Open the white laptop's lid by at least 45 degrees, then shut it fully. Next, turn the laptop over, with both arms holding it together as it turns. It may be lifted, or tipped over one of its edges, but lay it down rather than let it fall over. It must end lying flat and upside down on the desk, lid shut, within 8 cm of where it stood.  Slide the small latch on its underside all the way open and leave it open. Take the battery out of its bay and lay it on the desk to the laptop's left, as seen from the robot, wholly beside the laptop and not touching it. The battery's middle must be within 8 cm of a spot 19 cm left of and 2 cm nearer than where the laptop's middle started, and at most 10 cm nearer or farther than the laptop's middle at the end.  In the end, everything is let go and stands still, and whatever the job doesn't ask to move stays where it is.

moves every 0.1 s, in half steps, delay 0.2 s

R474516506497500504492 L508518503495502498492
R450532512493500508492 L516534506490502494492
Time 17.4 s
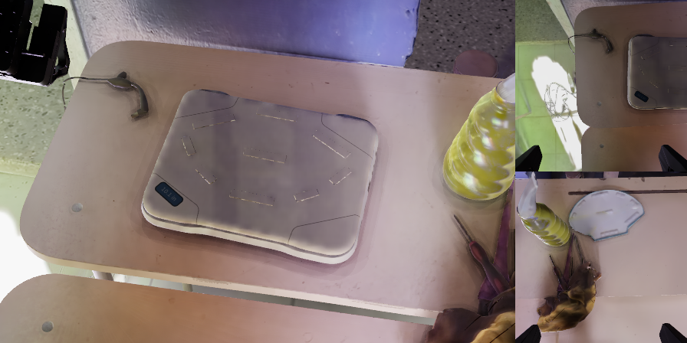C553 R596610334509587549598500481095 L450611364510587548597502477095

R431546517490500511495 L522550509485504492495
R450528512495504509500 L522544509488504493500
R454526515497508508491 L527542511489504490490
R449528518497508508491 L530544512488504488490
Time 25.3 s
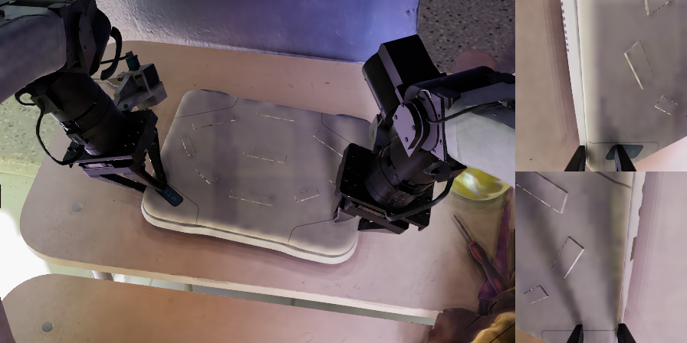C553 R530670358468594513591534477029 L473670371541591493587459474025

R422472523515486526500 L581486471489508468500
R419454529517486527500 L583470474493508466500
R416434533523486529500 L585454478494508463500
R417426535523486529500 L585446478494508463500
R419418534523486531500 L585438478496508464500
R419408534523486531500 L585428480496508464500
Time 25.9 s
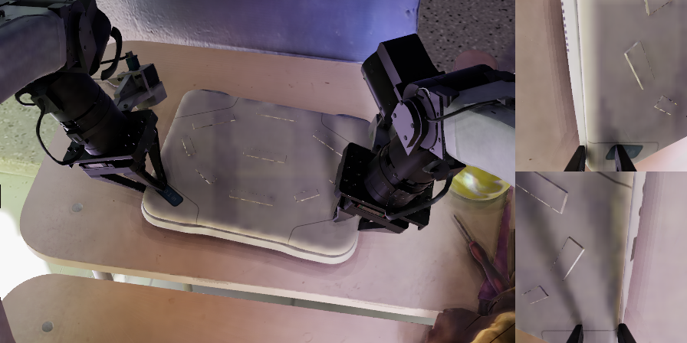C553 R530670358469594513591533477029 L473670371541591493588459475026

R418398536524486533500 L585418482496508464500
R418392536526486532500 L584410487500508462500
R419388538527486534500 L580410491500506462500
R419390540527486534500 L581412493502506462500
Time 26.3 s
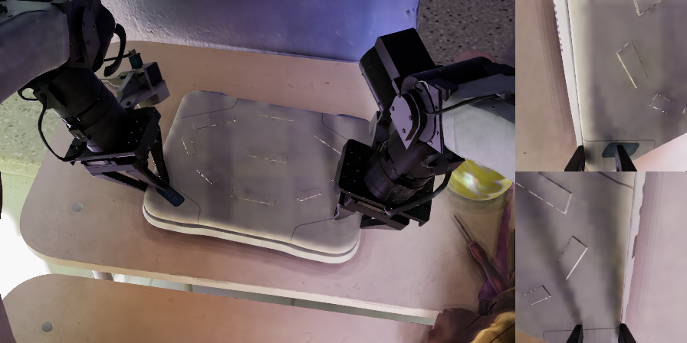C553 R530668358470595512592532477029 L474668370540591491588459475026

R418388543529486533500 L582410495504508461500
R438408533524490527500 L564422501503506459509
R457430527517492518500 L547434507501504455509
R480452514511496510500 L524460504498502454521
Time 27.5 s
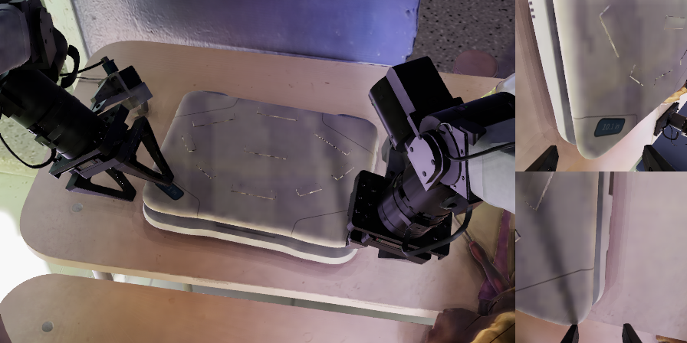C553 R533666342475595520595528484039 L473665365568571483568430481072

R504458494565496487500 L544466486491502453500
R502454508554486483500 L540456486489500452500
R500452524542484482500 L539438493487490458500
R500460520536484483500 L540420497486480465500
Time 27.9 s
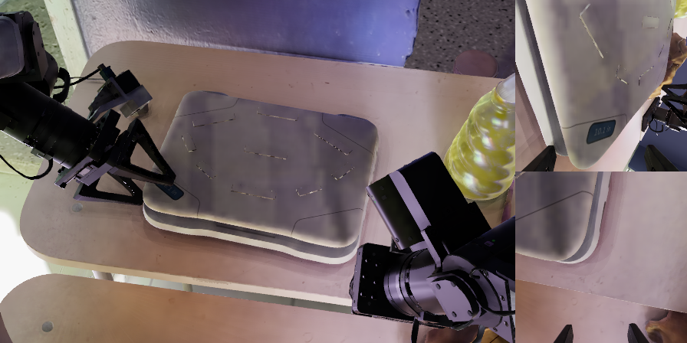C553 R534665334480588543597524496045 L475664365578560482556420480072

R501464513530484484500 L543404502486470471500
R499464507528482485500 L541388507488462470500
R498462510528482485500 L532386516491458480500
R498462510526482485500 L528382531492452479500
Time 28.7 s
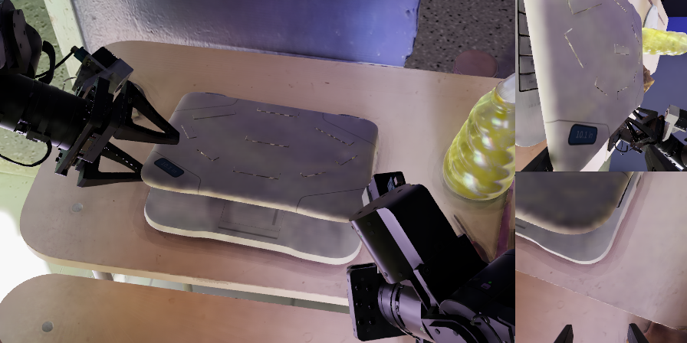C553 R534665333486584552598506517045 L478650368584555499555416503073

R497464512525482488500 L527396558505462478500
R497464512524484489500 L526402556510468480500
R496464511523486492500 L526408552516474482500
R495462513523486492500 L524414546519486484500
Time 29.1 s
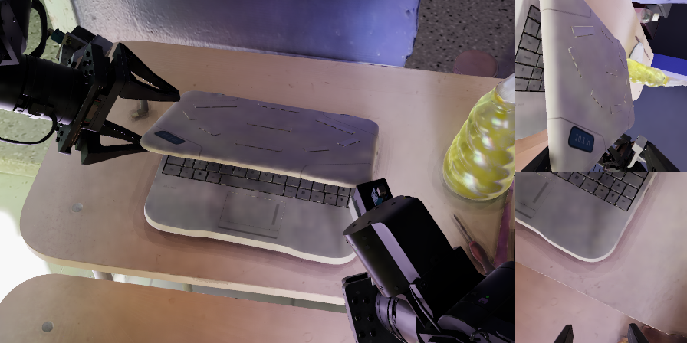C553 R534665333488582556596495528045 L479641375583554516550417524073

R495464513522488494500 L522422543522494485500
R495464513522488494500 L521424539524500486500
R493466512520490495500 L521424541527502487500
R493464512520490495500 L521426539525504488500
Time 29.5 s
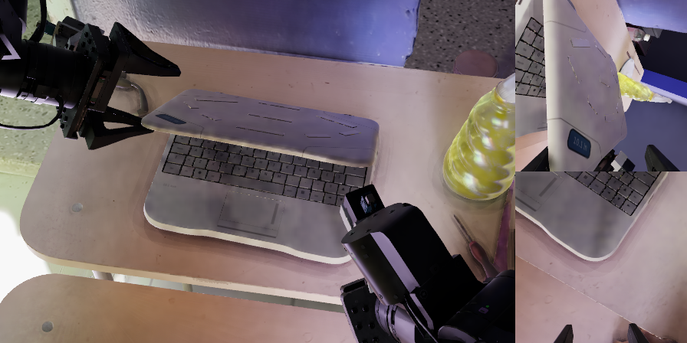C553 R534665333489581558593488534045 L479638378582553522546417531073

R493464512520490495500 L519430540525504488500
R495466513520490495500 L518432538525504488500
R494466511517494499500 L517438532526504490500
R494466511517496503500 L517442527526506490500
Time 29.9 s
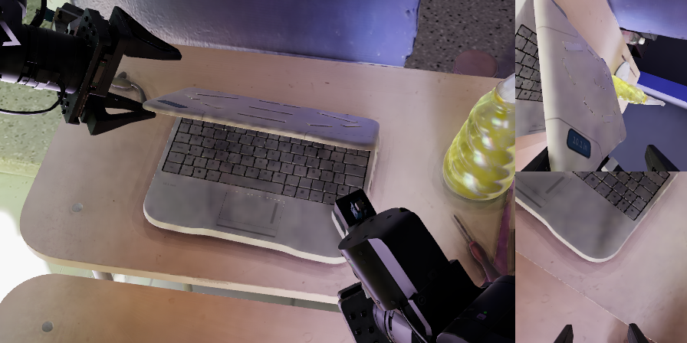C553 R533665333489579560591483539045 L480636381582553523545417532073

R494464511515500504500 L516444525526506490500
R494464511514500507500 L516444525526506490500
R494464511514500507500 L516444525526506490500
R494468511511500506500 L516444525526506490500
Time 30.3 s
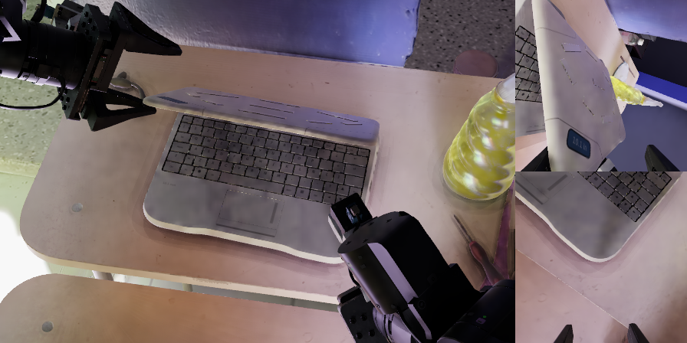C553 R533665333489579561589480541045 L480635381582553523545417532073

R495478509508500503500 L515448522524506491500
R497490504 L514458516520504491500
R497492504 L511470508514504493500
R497494504 L507480501508502494500
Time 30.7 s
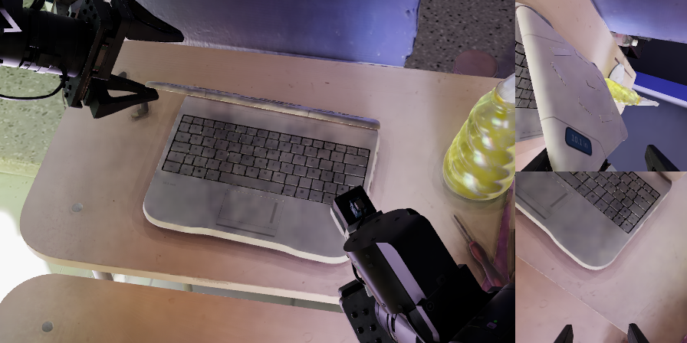C553 R533661334488575565590480540045 L481631384583550525544414526073

R497492504 L504486498505502497500
R497492504 L503490496
R499494503 L500494496
R500498500 L500494496
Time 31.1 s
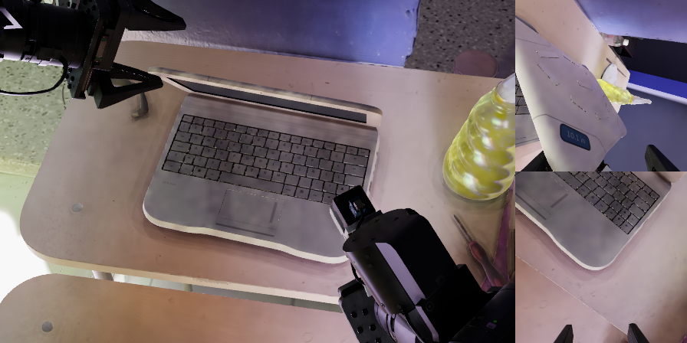C553 R533661335488575565590480540045 L482629385585546526541412523073

L500496496
L498496496
L496502500
L492506502
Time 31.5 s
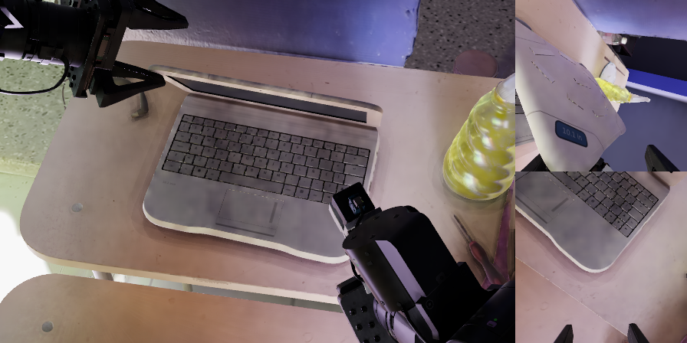C553 R533660335488575565590480540045 L483628384585545526541411521073

L492508502
L492508502
L492508502
L492508502
L492508502
L494508501
L496508500
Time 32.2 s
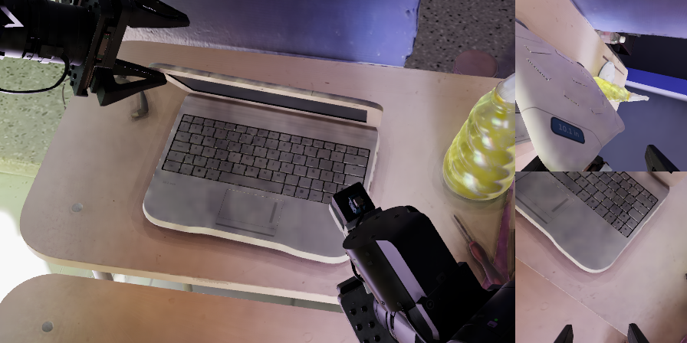C553 R533660335488575566590480540045 L483627384586545526541411521073

R498502501506490490500 L473512517508508512500
R499504503513480481500 L449514533517516523500
R498504505517474474500 L450544550522520527500
R498508505518472472500 L459584554523522529500
R498510505516472473500 L476614542515522528500
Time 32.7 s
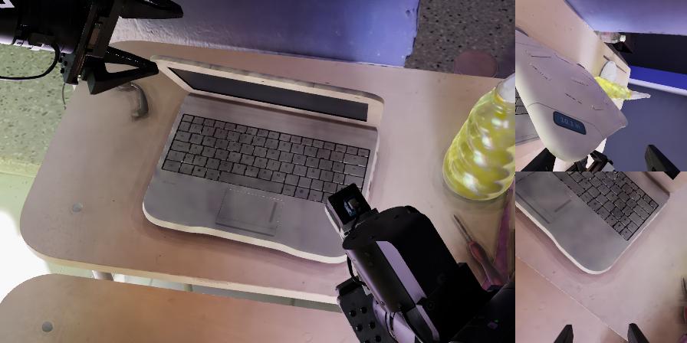C553 R532660335487573568586474545045 L479624389584547525546412510073

R498512505518472472500 L482630509507522530500
R497512508519472471500 L478630482508522532500
R497510508519474474500 L479618466509520529500
R496508511519472474500 L476616449510520531500
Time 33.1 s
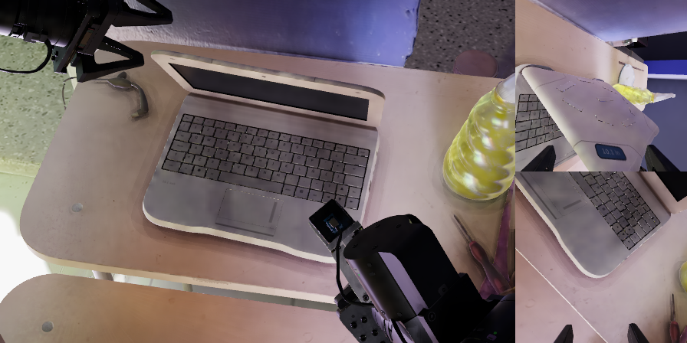C553 R532660336487570570576462552045 L476633393582552523555417494073

R494508511519470471500 L472604440515522533500
R495508509517474474500 L473592442513518532500
R498510510517474474500 L473598442511518532500
R498510510519474474500 L473606442512520534500
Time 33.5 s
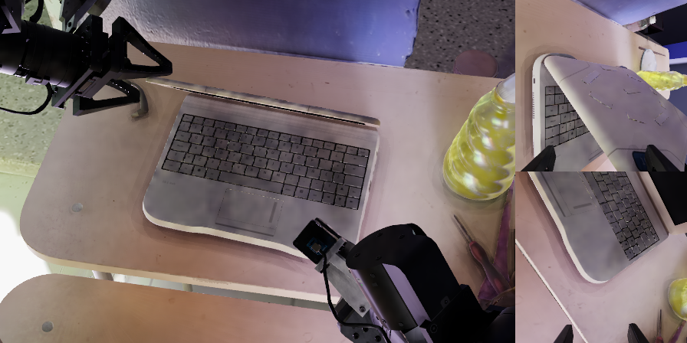C553 R531661337485565574561447559045 L474646386578559521563425478073

R497514508517476474500 L475608441508518532500
R495512509518472472500 L474610450510520535500
R497512512520470468500 L475606461515522537500
R498514510515476475500 L479588470508518532500
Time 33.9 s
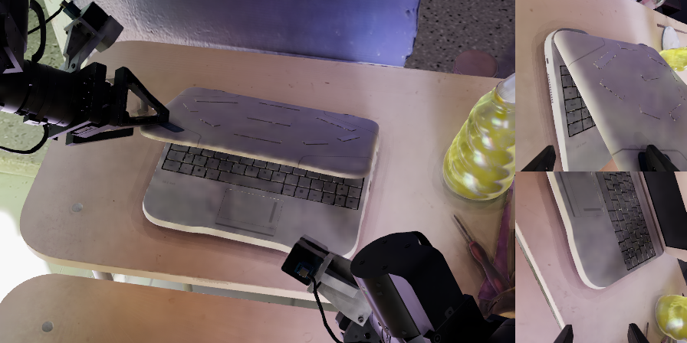C553 R531661338483562577548437561045 L473654381574564521567435465073

R498518510516472473500 L482582475512520534500
R495518509517468470500 L485578478515522537500
R493524512520464466500 L489582476518526542500
R487528515520462466500 L491580476518526542500
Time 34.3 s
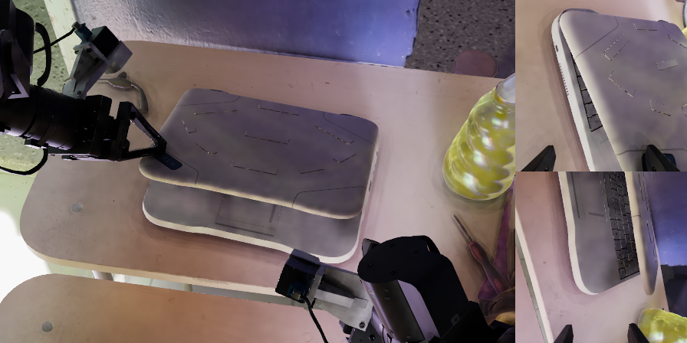C553 R531661340481557580531426560045 L471662379568570522570448451073

R488522512517470474500 L490566478510520535500
R486518513516470477500 L490558478509518533500
R487514510517470479500 L490552478508516532500
R489520510515472480500 L492550477508516532500
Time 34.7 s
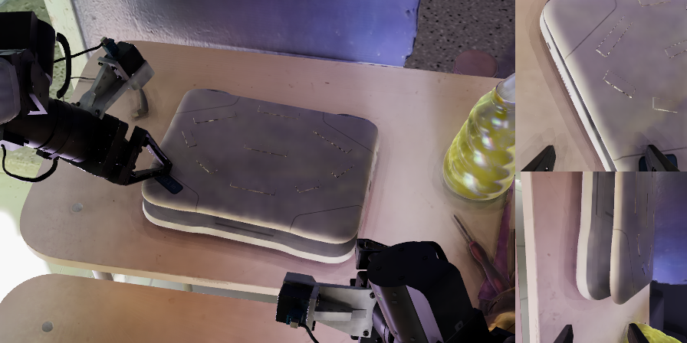C553 R530664342477553582508418556045 L471667379559577525569467435073

R490524507514470478500 L489548476500510524500
R488522508514470478500 L486546476493504519500
R488520508516470477500 L485546474489500514500
R488518503512476483500 L487544473488498512500
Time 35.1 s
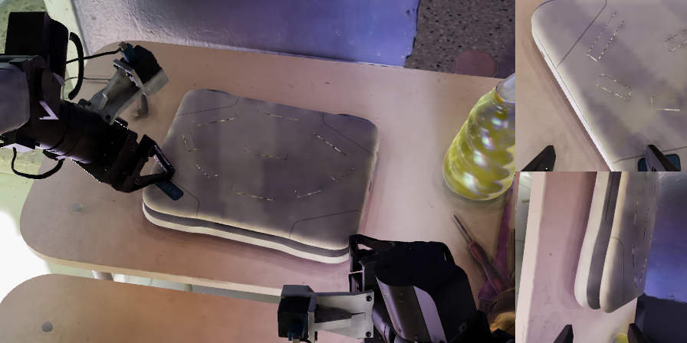C553 R530666344473550582493414550045 L472668379555579528566479428073

R490514498506484490500 L487544473485498511500
R494510496503490496500 L489544472485498511500
R497512495502494499500 L490538474486498509500
R499514494 L494530478487498506500
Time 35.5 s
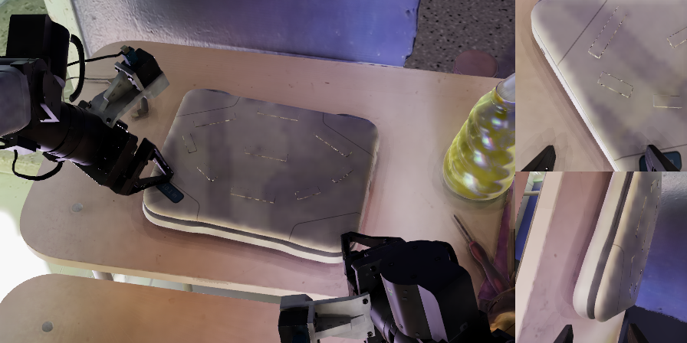C553 R529667345470548582483412545045 L471670378553581527567481428073

R499516494 L495526480489498505500
R501516493 L495526480488498503500
R500510496 L497526479488498503500
L497526479488498503500
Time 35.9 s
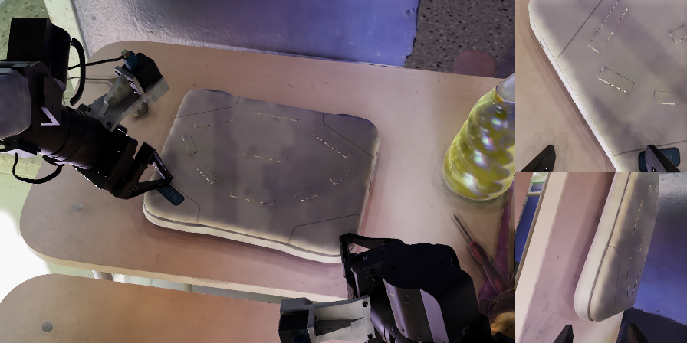C553 R528668345469548582482412544045 L471670378552581528567481428073

L495526480486498504500
L497526479486498504500
L495526480486498504500
R495512513 L496500469501504502500
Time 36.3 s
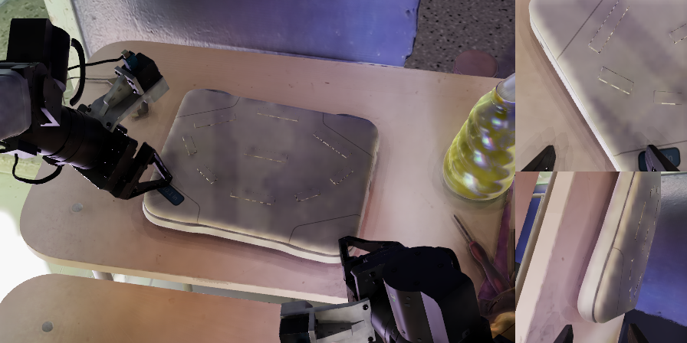C553 R528668345468548582482412544045 L471670378552581528567481428073

R489520527 L495472456515508499500
R488520530500502500500 L494464454518510500500
R483500534 L496440464527512496494
R486506526 L496426473534514493494
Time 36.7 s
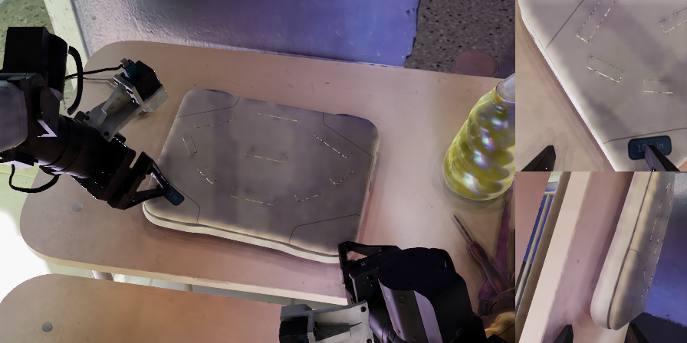C553 R528672346469550581481413546045 L470669374552580529565485426073

R491508519 L498440472527512492500
R492508517 L504460480538540506500
R495510513 L511482490549566524500
R494510511494500496500 L509498491560588538500
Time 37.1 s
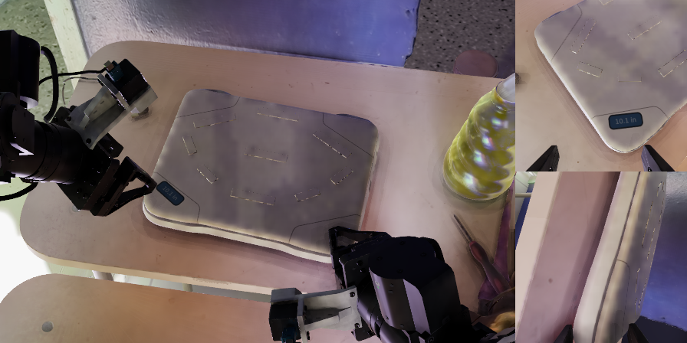C553 R526672350468546583483411543045 L469659370553575541561500421067

R494510511494500496500 L507500492568598545500
R495510509494500496460 L508500494574604549500
R494508507494500496460 L508500494575606551500
R494492510499500498469 L509502481571580538500
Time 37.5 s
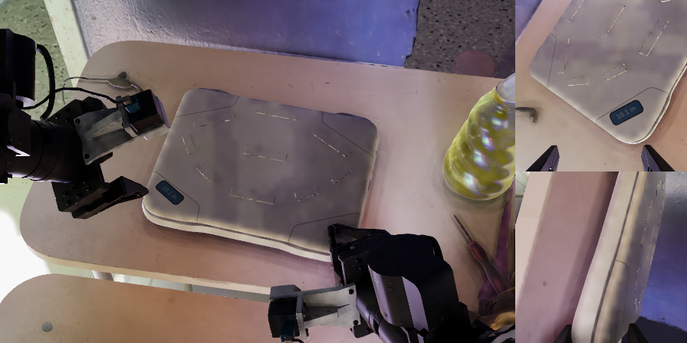C553 R526672351469547583483412544038 L469658370553574541523534409067

R494490510499500498469 L508502470565556520500
R495478509494500501469 L509500463562536506500
R497466508487500501490 L510484473565526498500
R497454512479500503490 L511480481564522494500
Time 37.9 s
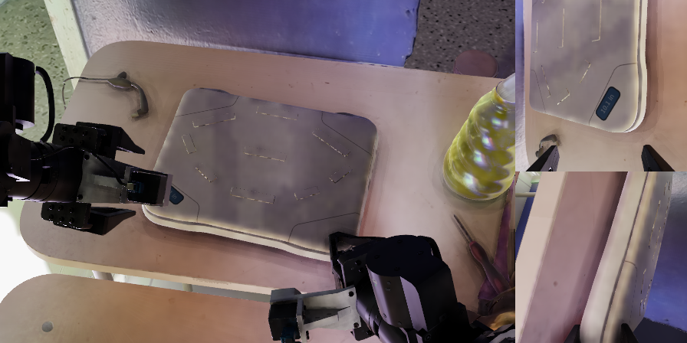C553 R526673351469548582483412545032 L469661364554571545479564426067

R497452512476500505490 L511476486557518493500
R496456511478500506490 L512476492548516493500
R497460508480500505490 L512474501532512494500
R498464505483500506490 L510476506521510492500
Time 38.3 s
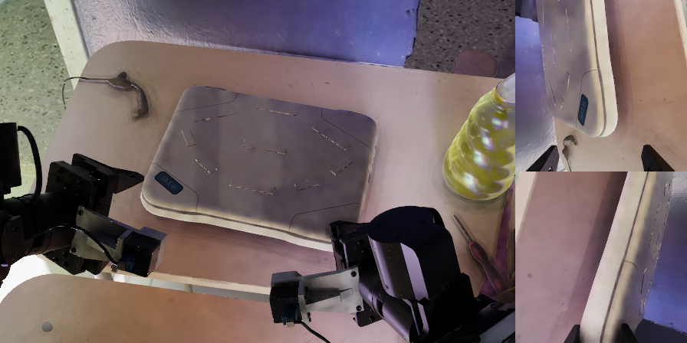C553 R526669352468554577484416552032 L469662359557559557473579445067

R499466507485500505490 L508478507512506492500
R498466505485500505490 L508484503505506491500
R499472503488502503490 L509490500503504492500
R499472503488502503490 L508490498500504491500
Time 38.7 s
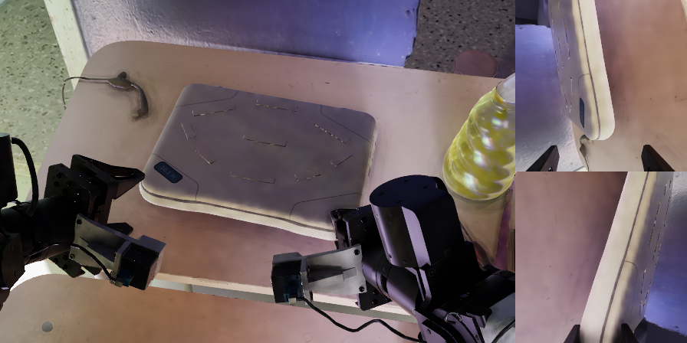C553 R526665353467560573485420558032 L469660360559553561472585455067

R499470503488502503490 L506492499501504493500
R501472502488500503490 L504496500499502494500
R500476500491500504490
R499482498495500503490
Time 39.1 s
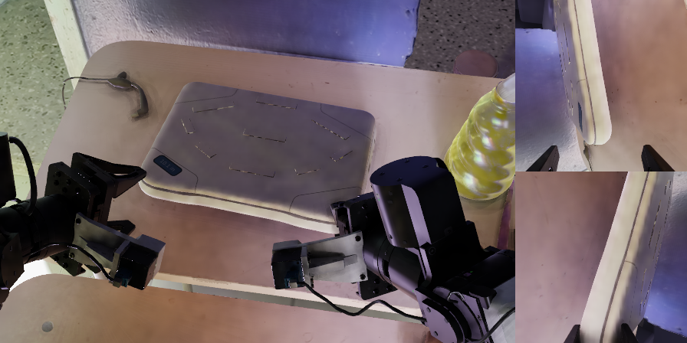C553 R526663354466563570486423562032 L470659360561550561473586457067

R498484496
R498484496
R498484496
R498486496
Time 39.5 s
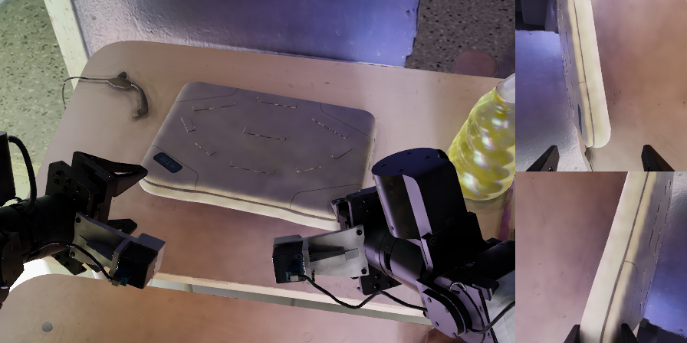C553 R526662354466564569487424563032 L470659360562549561474586457067

R500488496
R500490496
R499492498
R498494501
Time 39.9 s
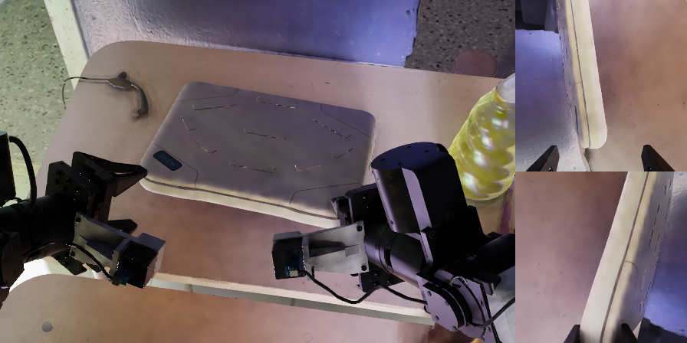C553 R526661354466565568487425565032 L470659360562549561474586456067

R497494504
R497494504
R497494504 L516508524498500501490
R499494503 L533514546496498502491
R497494504 L536512554499498503495
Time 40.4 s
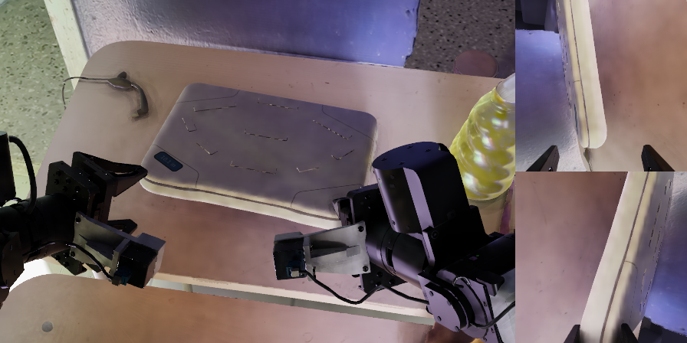C553 R526661354466565568487425565032 L470659360562549561474586456065

R497494504 L532502563507494501500
R496494502 L524490570517490499500
R497494504 L521492563518492496491
R497494504 L512490554519492493491
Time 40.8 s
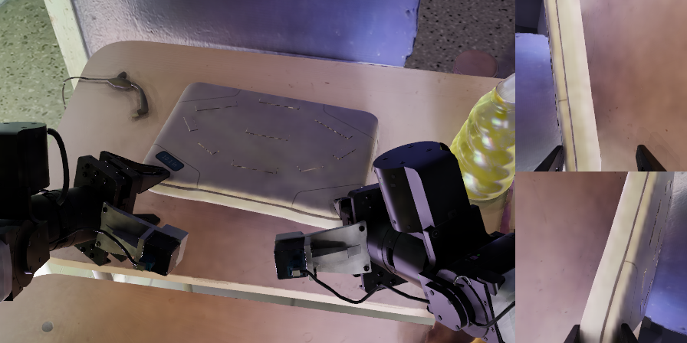C553 R527661354466565568487426566032 L477664365564552557474584452058

R499494503 L504488536514492496479
R499494503 L501490522510494498484
R499494503 L501494511504494500491
R499494503 L499498507
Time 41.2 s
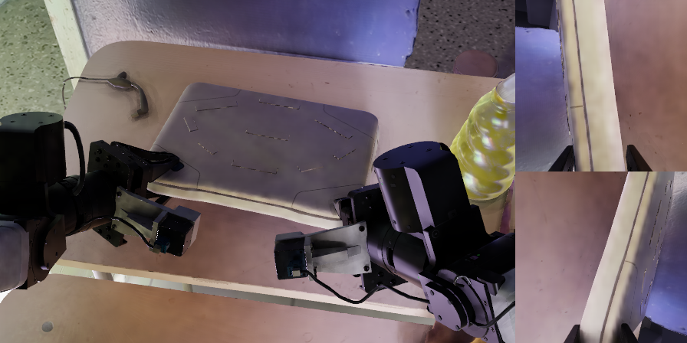C553 R527661354466565568487426566032 L479664372564546561477588458041

R499494503 L499498507
R499496503 L499498507
R499496503 L501492511504496500463
R499496503 L501486513509498500490
